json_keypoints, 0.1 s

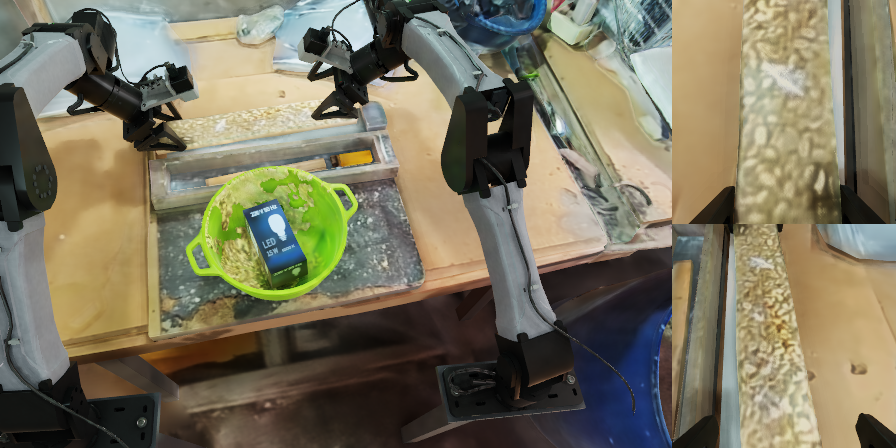R 520 -59 95, 4 77 -64, 100 0 6, 86. L 481 194 56, 7 -58 -81, -99 -14 2, 63. Camera -95 0 736, 47 -9 -88, -10 -99 5
{"right": {"points": [515.5, -151.4, 171.1, 467.3, -58.7, 91.7, 573.4, -59.2, 97.9]}, "left": {"points": [473.3, 263.8, 153.2, 440.1, 187.9, 56.8, 522.5, 199.5, 55.4]}}

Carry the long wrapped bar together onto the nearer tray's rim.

{"right": {"points": [512.0, -146.2, 173.1, 465.9, -58.2, 86.5, 574.7, -61.0, 94.4]}, "left": {"points": [473.2, 263.7, 153.2, 447.7, 188.8, 56.9, 514.9, 198.1, 55.7]}}
